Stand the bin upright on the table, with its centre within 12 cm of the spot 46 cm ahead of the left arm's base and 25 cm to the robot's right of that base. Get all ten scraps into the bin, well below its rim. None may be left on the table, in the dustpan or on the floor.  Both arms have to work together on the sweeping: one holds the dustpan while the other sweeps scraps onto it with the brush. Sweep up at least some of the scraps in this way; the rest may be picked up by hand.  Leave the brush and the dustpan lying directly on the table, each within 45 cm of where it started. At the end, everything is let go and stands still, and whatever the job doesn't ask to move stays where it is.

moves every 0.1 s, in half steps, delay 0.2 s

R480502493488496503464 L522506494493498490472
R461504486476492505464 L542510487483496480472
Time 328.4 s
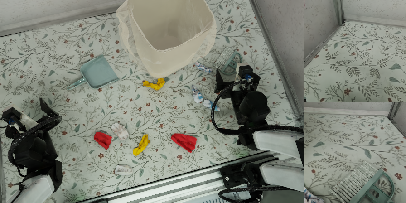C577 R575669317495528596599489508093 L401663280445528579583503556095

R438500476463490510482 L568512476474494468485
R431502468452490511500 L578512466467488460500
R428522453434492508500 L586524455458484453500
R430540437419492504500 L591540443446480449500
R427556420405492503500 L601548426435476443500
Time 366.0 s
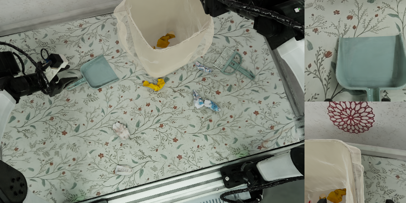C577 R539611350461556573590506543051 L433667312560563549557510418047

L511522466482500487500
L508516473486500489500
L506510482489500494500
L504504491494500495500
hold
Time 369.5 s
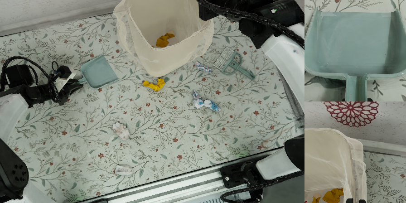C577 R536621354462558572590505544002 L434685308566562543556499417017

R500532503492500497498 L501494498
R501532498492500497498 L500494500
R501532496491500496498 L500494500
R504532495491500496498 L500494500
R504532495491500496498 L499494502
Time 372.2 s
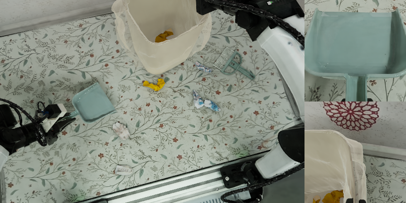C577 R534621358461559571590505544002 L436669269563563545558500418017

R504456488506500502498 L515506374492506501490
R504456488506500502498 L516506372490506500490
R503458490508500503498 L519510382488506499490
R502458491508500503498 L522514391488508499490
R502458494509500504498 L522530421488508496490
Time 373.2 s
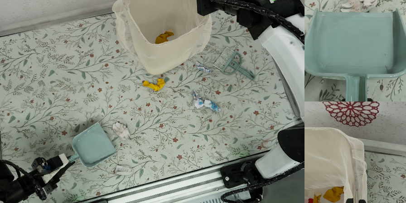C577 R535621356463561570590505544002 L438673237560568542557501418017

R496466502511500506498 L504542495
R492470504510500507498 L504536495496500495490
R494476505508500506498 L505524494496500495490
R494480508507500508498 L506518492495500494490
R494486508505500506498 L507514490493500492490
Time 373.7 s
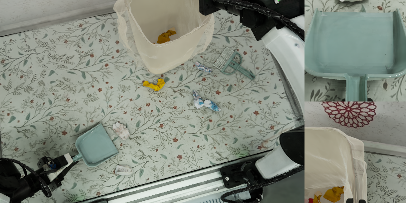C577 R536618355463560571590504543002 L437679238559568543556503417017

R494488505504500505498 L510512490494500491490
R495494504 L511512488493500490490
R496496502 L511512488493500490490
R496498502 L510508490494500491490
L508504493496500495490
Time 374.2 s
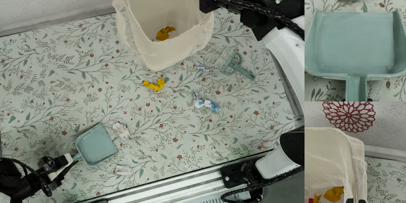C577 R536616356463558573590504543002 L437680238560568542556502417017

L505500496
L505498496
L504498498
L504498498
hold
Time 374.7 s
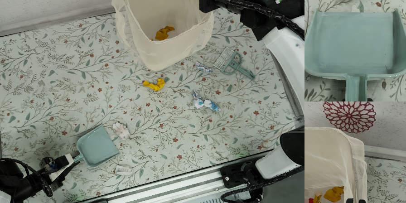C577 R535616356462557573590505543002 L438681237561568541556500417017

hold
R500506500
R500506500
R500506500
R482506497
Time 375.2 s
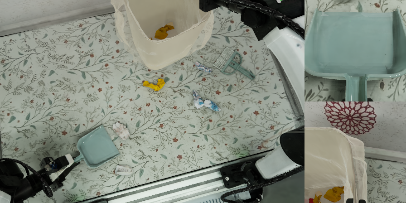C577 R535615356462557573590505543002 L438681237562567541556499417017

R463508492
R432508484500504500498
R410512480498506499498
R400520483497510498498
R403524489497514498498
R416534492494518495498
R425540493492522494498
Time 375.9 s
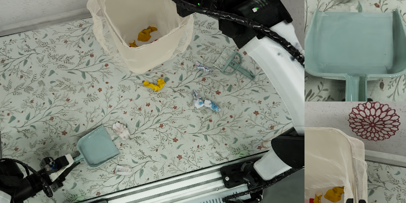C577 R514611350457553573588506547002 L438681237562567541556499417017

R446548499492522491498
R460552500492520491498
R484558505494518491498
R500562510494516491498
R512564517497516490498
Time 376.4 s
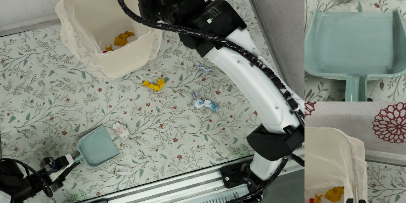C577 R497614345458554573589509545002 L438681237562567541556499417017

R514568518497514490498
R512552517500512493498
R512528514504510495498
R512520511502508494498
R514520511502508494498
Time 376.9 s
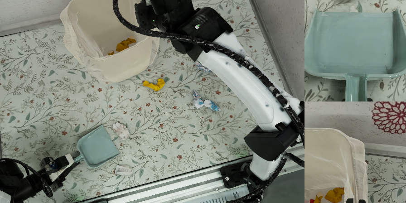C577 R497621346461556573591508542002 L438681237562567541556499417017

R516520509500508493540
R514520508500508493540
R518526503498506489529
R521540496493504482505
R518542493490502483500
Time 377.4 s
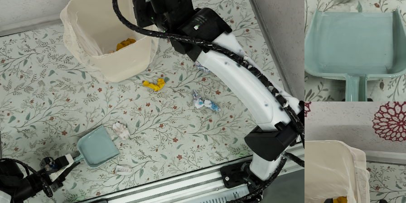C577 R497618348460551576591511540042 L438681237562567541556499417017

R515532494492500487500
R510526493494500488500
R508522493494498491500
R504512495496498495500
R500506497
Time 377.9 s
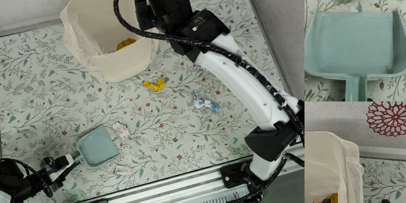C577 R499622348465556575592507538044 L438681237562567541556499417017

R506478485500500500500
R512452471503500502500
R531406446509500504500
R549366429512498507500
R591392433508490506500
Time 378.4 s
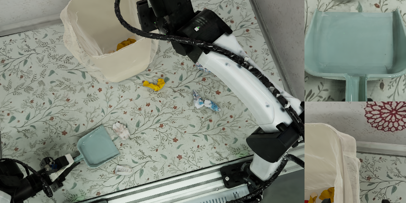C577 R502619345466557575592505538044 L438681237562567541556499417017

R624438448502484504500
R645518467491474496500
R642564487486468492500
R617596491484460491500
R595604487486452492500
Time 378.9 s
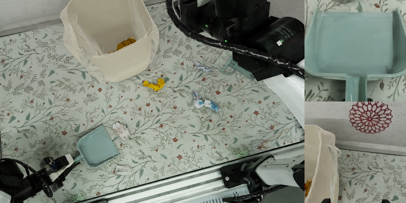C577 R531607334464557574591504541044 L438681237562567541556499417017

R586604485490450493500
R585598484495450496500
R583598483500452497500
R583600480503454500500
R583604480506456499500
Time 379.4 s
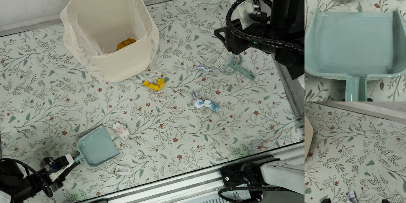C577 R556630331459569559584504554044 L438681237562567541556499417017

R586606479507458500500
R586608482509460502500
R588618486507462500500
R583628483503462502500
R580628480504462505500
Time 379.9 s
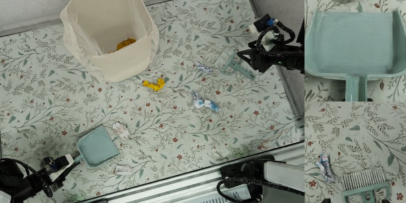C577 R583654326454573551573499568044 L438681237562567541556499417017

R554600481504466508500
R533574482506472509500
R502540487506478512500
R484522491502484514500
R477518490498488516500
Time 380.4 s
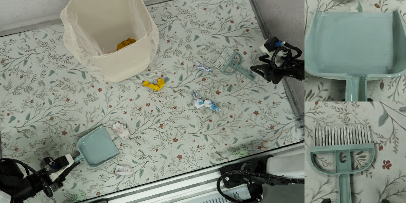C577 R599672324451574546564495577044 L438681237562567541556499417017

R477518490494492518500
R479520492493494520500
R480520490491496518500
R483516490492498517500
R488504493496500512500
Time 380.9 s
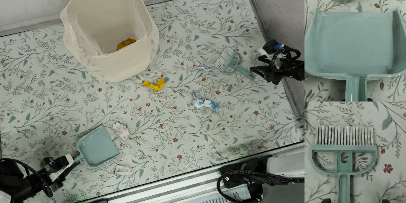C577 R598673323447573544560495580044 L438681237562567541556499417017

R492500494497500508500
R496502495
R499504494
R500504497
hold
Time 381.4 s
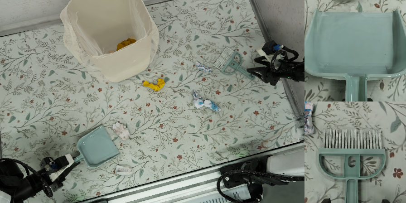C577 R596674323443571542560500580044 L438681237562567541556499417017

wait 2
R500520500
R500538497
R500550497
R500548503
R503540510505502496500
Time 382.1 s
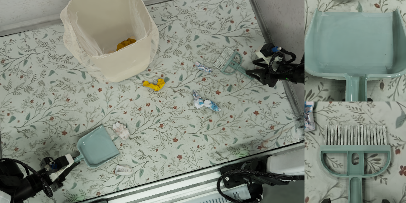C577 R596679321442571540560503580044 L438681237562567541556499417017

R506536512507502498500
R506534512507502498500
R506532512505502496500
R506524512507502498500
R506520512505502496500
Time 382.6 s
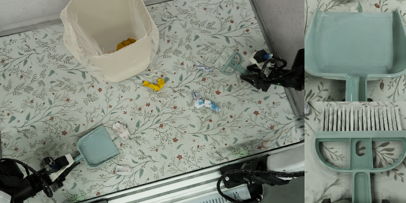C577 R595686320442571540560503580044 L438681237562567541556499417017

R505514506
R503508502
R506508499
R506508499
R506508499
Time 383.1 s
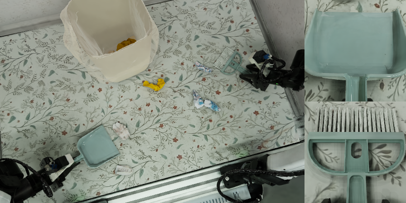C577 R595687322442569543560501580044 L438681237562567541556499417017

R506510499
R506508499
R506508499
R506508499
R506508499
R506508499
R504508498
R504508498
R505508496
R505508496
R505506496498500496460
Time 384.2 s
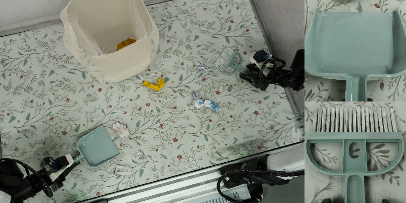C577 R596687322442569543560501580044 L438681237562567541556499417017

R505504496498500496460
R505504496498500496477
R502504497498500496482
R502504497498500496482
R502504497498500496482
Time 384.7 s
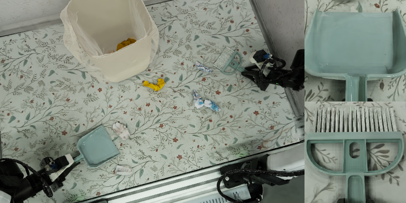C577 R596687322442569543560500580018 L438681237562567541556499417017

R504504498
R502504497
R502504497
R502504497
R502504497
R502504497
R502504497
R502504497
R502504497
R502502497
R502502497
R502478497
R501452498
R477418490500492497490
R452386487503482500490
R399378474507462498490
R357378467510446500490
R329392454509434494490
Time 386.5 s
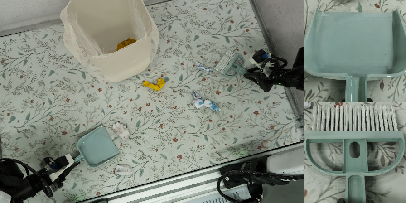C577 R593680317449579535557500582018 L438681237562567541556499417017

R325404446506430489490
R329414444505430484490
R332418444506432479490
R335422440507434480490
R337426434506438482490
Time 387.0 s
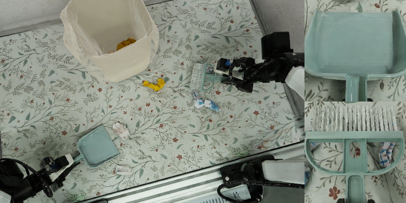C577 R561669306456589510512494599018 L438681237562567541556499417017

R338428433504440485490
R337434434500442487490
R335448436494446485490
R337458434489448482490
R367480440487462488490
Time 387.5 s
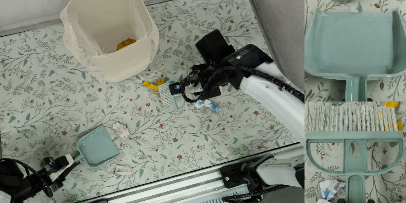C577 R529659295476597501464490593018 L438681237562567541556499417017

R401498445484472491490
R446520452481486498490
R460526467484496505490
R463528472486500512490
R459530474487500518490
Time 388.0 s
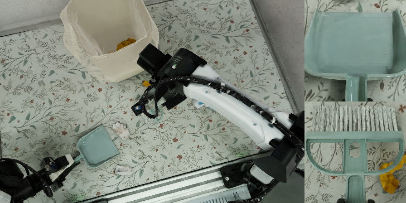C577 R513663288493600497444499583018 L438681237562567541556499417017

R447528470486500519490
R434520468487500520490
R423508462488502523490
R420498457486502522490
R433498462484502521490
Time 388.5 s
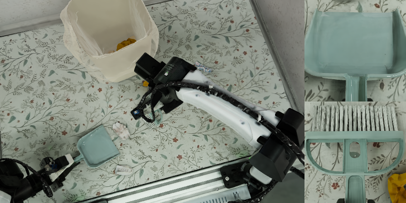C577 R511669286494600497444499583018 L438681237562567541556499417017

R446496472484502518490
R457494478484504518490
R458492479484502518490
R458492479484502518490
R458492479484502518490
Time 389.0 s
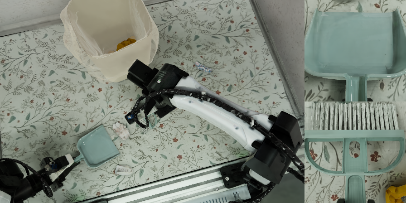C577 R507670284493600497444498583018 L438681237562567541556499417017

R463492480484502518490
R468490479485500516490
R474488481486500515490
R480488483490498513490
R487490488493498510490
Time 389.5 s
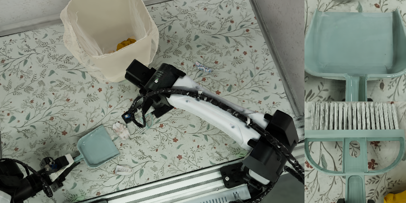C577 R504670283489599494445499584018 L438681237562567541556499417017

R493494490495498506490
R498494493
R501496496
R503496500
R504496501
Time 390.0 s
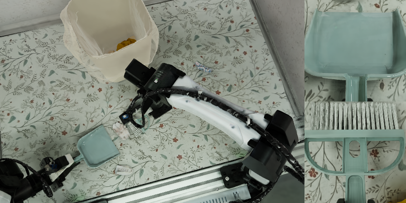C577 R502670281485598491445500583018 L438681237562567541556499417017

R504496501
R504496501
R504496501
R504496501
R503496500
R503496500
R502496501
R500496503
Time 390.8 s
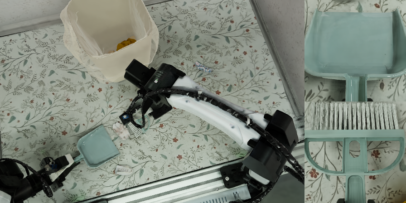C577 R502670281485598490445500583018 L438681237562567541556499417017

R500496503
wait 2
R481498488 L500500500496500505490
R462498477 L498502499492500511490
R440498463 L498502499493500512490
R425502456 L498506496493500510490
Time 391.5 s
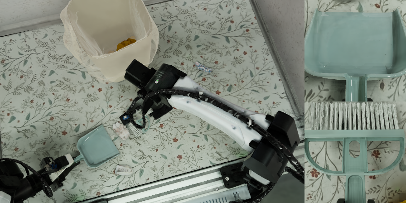C577 R501669279485598491443499582018 L438681237561568541556499417017

R430514457496508495490 L496508495494500505490
R440526460493510490490 L498510493492500504490
R446528462494512488490 L499510492493502502490
R445524463496510489490 L499510492493502502490
R451522466496510489490 L498508493495502504490
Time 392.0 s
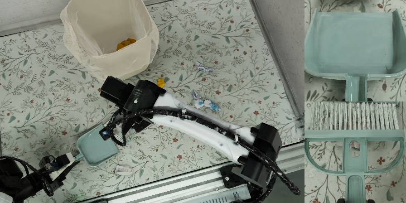C577 R485665270481598491441496581018 L438680237559570541557500418017

R456522469496510489490 L499506494
R479528482497510488490 L500504497
R495530494497510488490 L500504497
R531524508498510486490 L500504497
R554514521498512489490 L498504496
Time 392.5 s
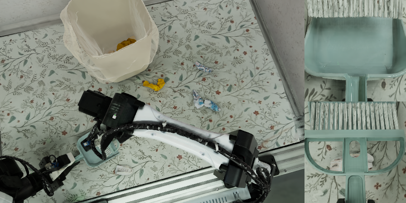C577 R476664263481598491442496581018 L438681237558571540557499418017

R588500533500516487490 L513496502505500494490
R602470544502516494490 L527488508509500484490
R604448551507516500490 L553480523515504476490
R605448547507514500490 L576472539520504470490
R614466545505512496490 L593470560519506474490
